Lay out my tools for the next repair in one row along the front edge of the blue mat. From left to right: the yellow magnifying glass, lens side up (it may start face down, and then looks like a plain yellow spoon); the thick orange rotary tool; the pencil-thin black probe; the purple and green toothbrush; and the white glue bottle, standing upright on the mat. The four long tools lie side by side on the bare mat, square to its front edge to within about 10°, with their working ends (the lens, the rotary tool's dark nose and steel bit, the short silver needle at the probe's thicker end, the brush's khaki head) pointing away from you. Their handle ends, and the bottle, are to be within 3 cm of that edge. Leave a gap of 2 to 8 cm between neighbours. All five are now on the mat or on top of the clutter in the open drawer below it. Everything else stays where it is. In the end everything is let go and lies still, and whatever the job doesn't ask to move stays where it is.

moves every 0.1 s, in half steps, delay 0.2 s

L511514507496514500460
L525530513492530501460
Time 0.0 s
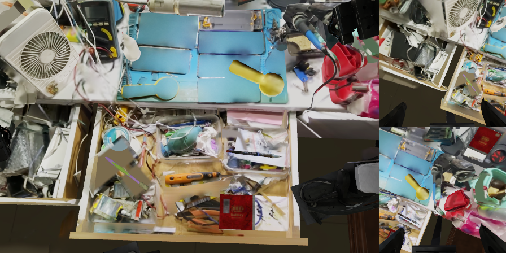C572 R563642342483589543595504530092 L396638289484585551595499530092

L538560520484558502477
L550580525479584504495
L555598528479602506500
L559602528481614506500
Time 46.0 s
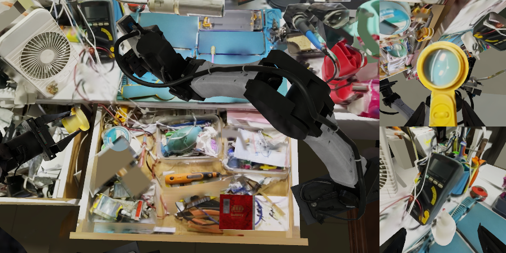C572 R444690368435535567572501569088 L415685314565544562457454578044

R504520498 L502494496
R504520498 L502494496
R504520498 L502494498
R504520498 L502494498
R502516498 L502494496
R502508500 L502494496
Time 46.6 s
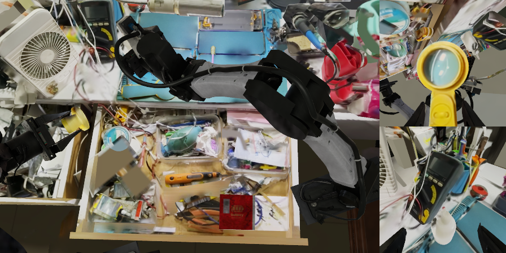C572 R444691367435536567572501569088 L415685314565544562457454578044

L502494498
L502496498
L502496496
R488494523506496503500 L502496496
R473488544509494507500 L502496498
R467498547507494507500 L502494498
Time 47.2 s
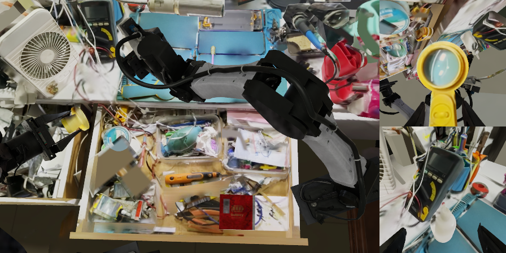C572 R444693367435537567572501569088 L415685314565544562457454578044

R471500543508494505500 L502494498
R473498529507498507500 L502494498
R468498517505500507500 L502494498
R473496513505500507500 L502494498
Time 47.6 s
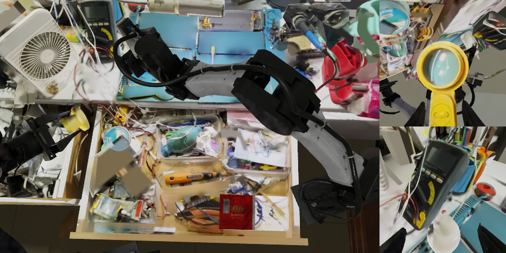C572 R440698371435535567572501570088 L415685314565544562457454578044

R478490518506500505500 L502496498
R493502507502500500500
R508514499498500496500
R508508499
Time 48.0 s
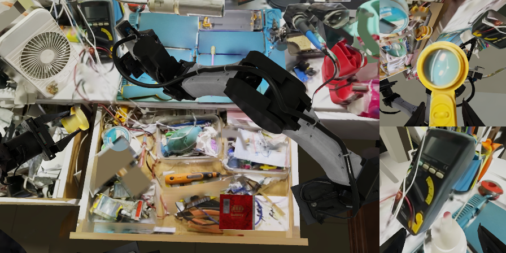C572 R438703373435535567572501570088 L415684314565543562457453577044

R508508499
R502494502
R502494502
R502494502
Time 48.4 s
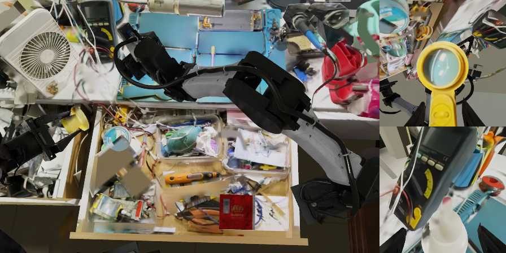C572 R439705373435537567572501570088 L415684314565543562457453577044

R502494502
R502494502
R502494502
R502494504
R502494502
R502494502
R502494502
R502494502
R500496502502500500495
R500500500502500500495
R500500500502500500490
R500500500500500500490
R498498500500500500490
R498498500502500500490
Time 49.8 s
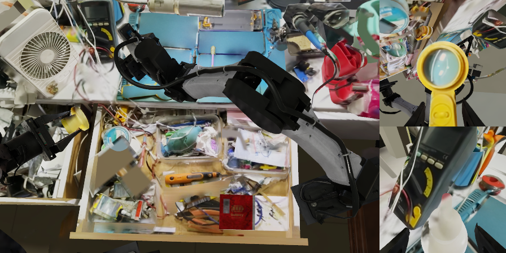C572 R439705372435537567572501570077 L415684314565543562457453577044

R498498500502500500490
R498498500502500500490
R498498500500500500490
R498498500500500500490
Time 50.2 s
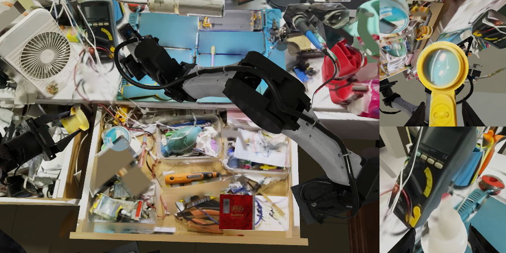C572 R439705372435537567572501569062 L415684314565543562457453577044

R498498500500500500490
R498498500502500500490
R498498500502500500490
R496498500500500500490
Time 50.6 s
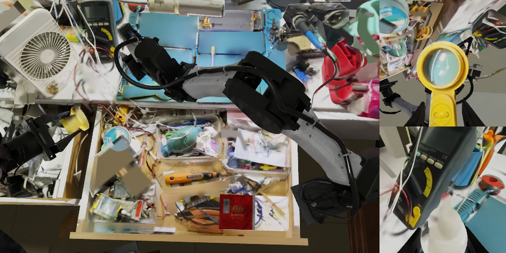C572 R439705373436537567572501569047 L415684314565543562457453577044

R496498498500498500490
R496498498500498500495
R496498498500498500495
R496498498500498500495
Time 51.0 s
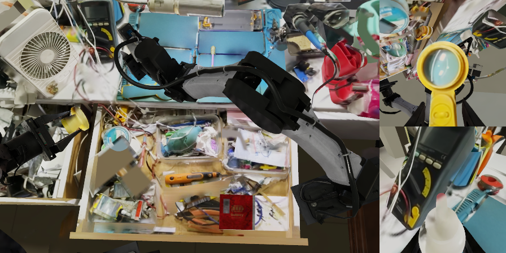C572 R439705373436537567572500569044 L415684314565543562457453577044

R496498498500498500505
R496498498
R496498498
R496454498504498500500 L498502498
R498410496508498501500 L496506498
R523396474511506495500 L496504498
R545384456515512495500 L496506498
R579380438516526504500 L498506498
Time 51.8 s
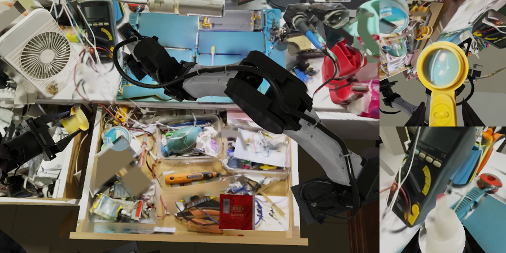C572 R441705372437540567572499569044 L415684314565543562457453577044

R603386432515536510500 L496506498
R633404439511544515500 L496504498
R650422445504548519500 L496504500
R662438452502550520500 L496504500
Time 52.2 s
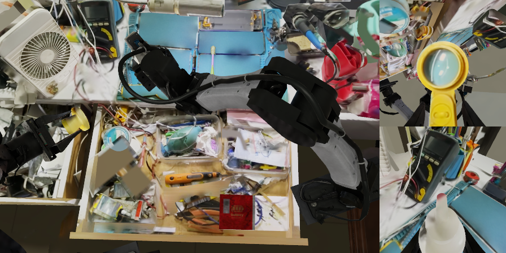C572 R453695359445541573577492563044 L415685313565543562458453577044

R663448454504550524500 L496504500
R661462454506546525500 L496504500
R663476456506544523500 L496504500
R664492469506542521500 L496504500
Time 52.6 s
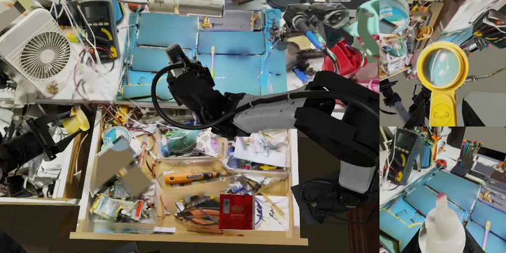C572 R478691349460540582588494546044 L415685313565543562458453577044

R665500479506542519500 L496504500
R634524490505536513500 L498504500
R603544498503528506500
R565546509504520504500
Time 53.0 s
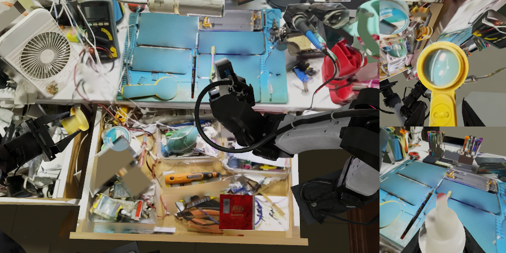C572 R503695341472538588595497531044 L415685313565543563458452577044

R543550510502516500500
R527538509500512500500
R521524510502510502500
R512508505504506504500
